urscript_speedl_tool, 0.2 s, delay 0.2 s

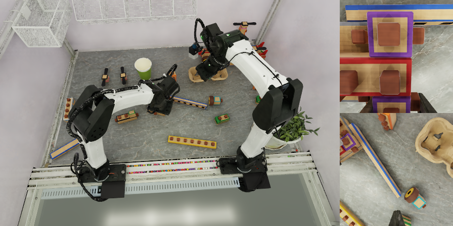R 129 639 516, -20 96 21, 76 2 65, 0. L -49 794 443, 8 96 26, 96 0 -28, 42. Camera 844, -2 88 47, 100 2 0

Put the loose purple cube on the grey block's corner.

speedl(in_tool([0.000, 0.000, 0.000, 0.00, 0.00, 0.00]), a=5) # right
rq_move(255) # right
speedl(in_tool([-0.001, 0.000, 0.005, 0.00, -0.01, 0.00]), a=5) # left
rq_move(95) # left
